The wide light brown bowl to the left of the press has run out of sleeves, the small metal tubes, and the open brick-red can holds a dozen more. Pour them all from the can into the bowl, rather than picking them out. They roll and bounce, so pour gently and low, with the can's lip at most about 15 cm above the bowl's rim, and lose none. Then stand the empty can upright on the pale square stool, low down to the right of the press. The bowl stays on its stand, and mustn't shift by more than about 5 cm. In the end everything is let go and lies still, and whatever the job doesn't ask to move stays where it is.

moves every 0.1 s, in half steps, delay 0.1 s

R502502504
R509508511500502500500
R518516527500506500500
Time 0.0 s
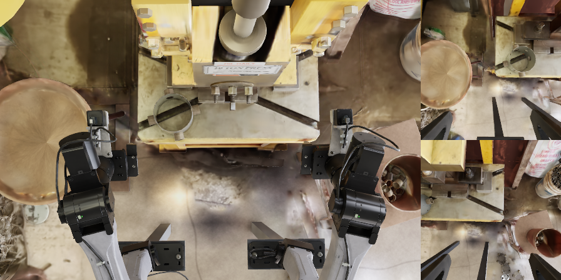C586 R566764266499586550600500502092 L448767265500588548600499501092

R531528546502510498500
R549538565504514498500
R564546578506518496500
R576552589510522493500
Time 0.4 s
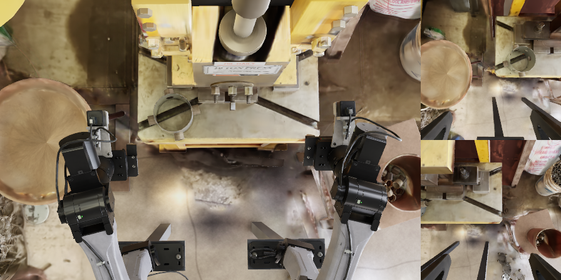C586 R570769271501588548600500498092 L448767265500588548600499501092

R589562594512524493500
R601572595511528491500
R613580594513530491500
R621588592515532489500
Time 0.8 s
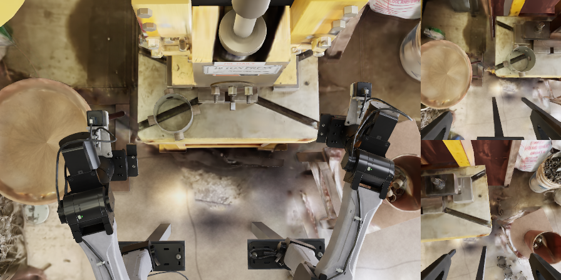C586 R580780281506588547599499489092 L448767265500588548600499501092

R628596581517534489500
R635604571517536487500
R640610558517538487500
R641614544519538485500
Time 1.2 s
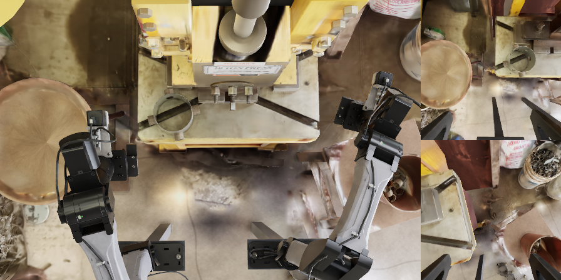C586 R600802291517587546596496472092 L448767265500588548600499501092

R638616528519538485500
R635616512519540483500
R630612499519540481500
R623610485517538481500
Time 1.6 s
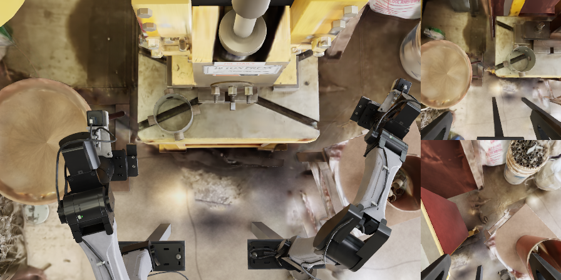C586 R619825290528586543589493455092 L448767265500588548600499501092

R614604472517538481500
R605598460517538481500
R593590451517536481500
R580582446515534481500
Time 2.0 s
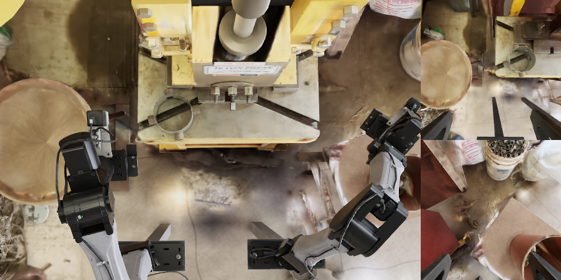C586 R633846282539584538579490439092 L448767265500588548600499501092

R572572445515532481500
R562562445513530481500
R554552446513530481500
R544542449511526483500
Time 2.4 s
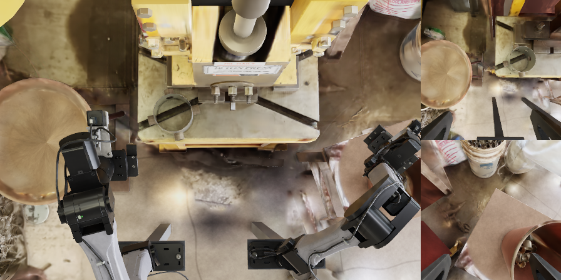C586 R640860270548581533569488428092 L448767265500588548600499501092

R537532453511524485500
R531524462509520485500
R526516470509518487500
R521508480507514489500
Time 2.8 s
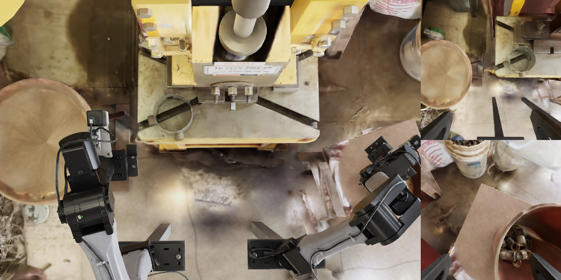C586 R643867262554579530561487422092 L448767265500588548600499501092

R517502489505510492500
R516500495506508494500
R512502495504508494500
R510504493502508496500
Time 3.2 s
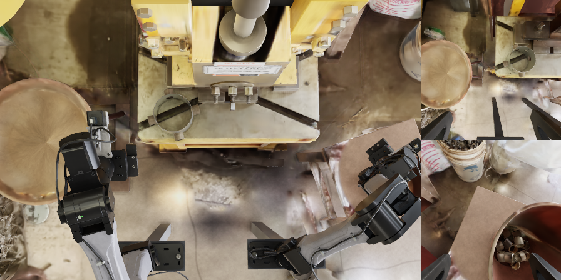C586 R645867262557576530559487421092 L448767265500588548600499501092

R507506491502506498500
R505506492
R504504494
hold
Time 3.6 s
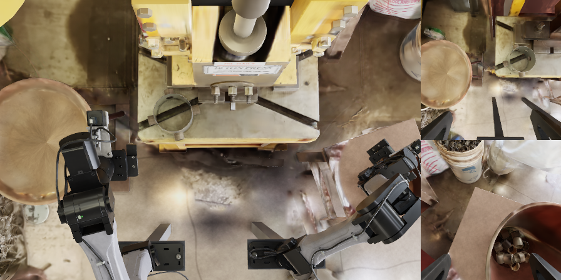C586 R646867261558576529557487419092 L448767265500588548600499501092

hold
hold
hold
hold
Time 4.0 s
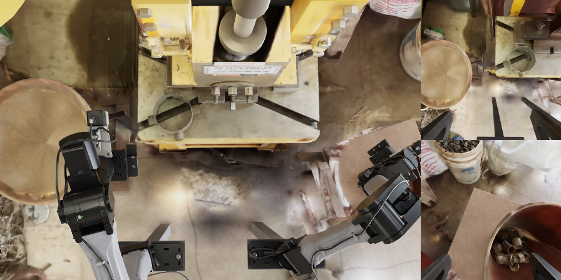C586 R646867261559575529557487419092 L448767265500588548600499501092

R500508500498500500460
R500512500500500500460
R502514502500500500478
R504512504
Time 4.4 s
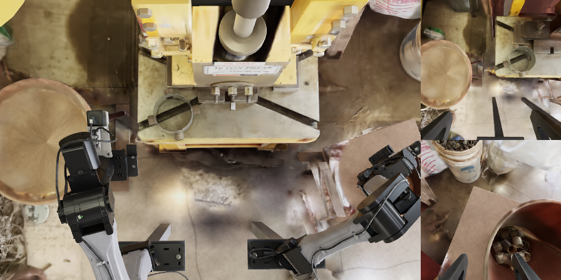C586 R645869260558576529557487419053 L448767265500588548600499501092

R508508505
R511504507
R513504509
R515504511
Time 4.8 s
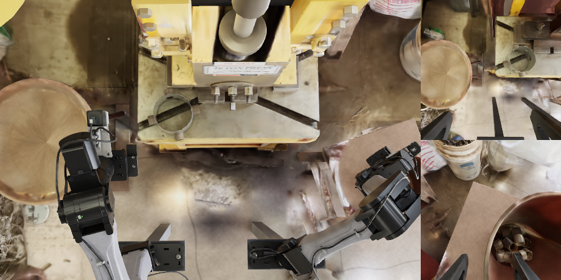C586 R645872259558577528557487419052 L448767265500588548600499501092

R515502511
R517502513
R521502515504500494500
R521500515504500494500
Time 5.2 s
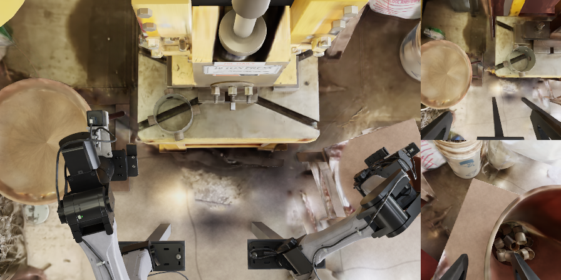C586 R644875259557577528557487419052 L448767265500588548600499501092

R519500513504500496500
R519500513504500496500
R521500513506500496500
R519502513506500496500
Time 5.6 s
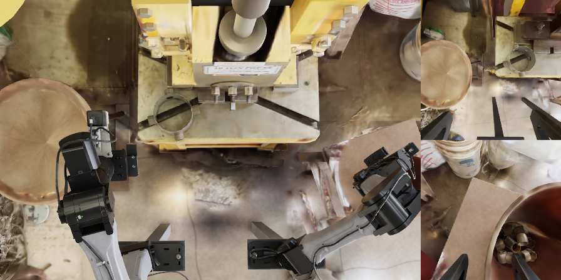C586 R644877259557577528557487419052 L448767265500588548600499501092

R519504513504500496500
R519500515504498496500
R519502517504498496500
R517502515506498496500
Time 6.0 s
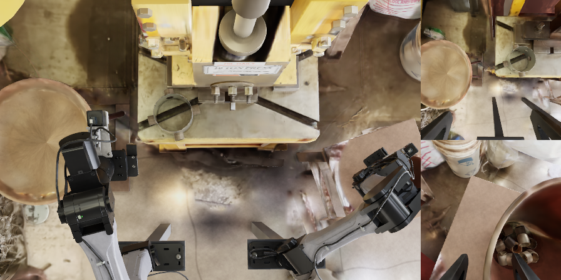C586 R645879259558577527556487419052 L448767265500588548600499501092

R517502515504498496500
R500500500500500500500
R500500500500500500500
hold
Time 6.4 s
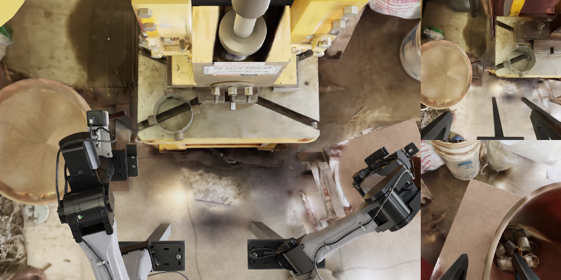C586 R646879259559576528556487418052 L448767265500588548600499501092

hold
R502500504500498500460
R507498510502498500460
R503500512502496502468
R495506512502494506487
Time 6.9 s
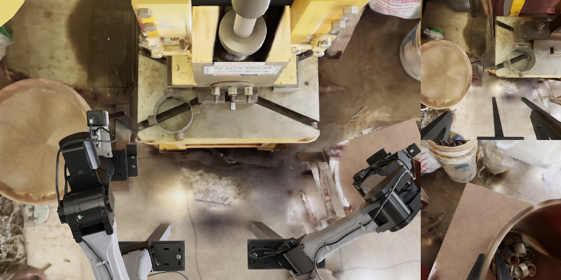C586 R648878259562574527554485417013 L448767265500588548600499501092

R495506512502494506488
R493506513500492506488
R493504515500492506488
R493504515500492506490
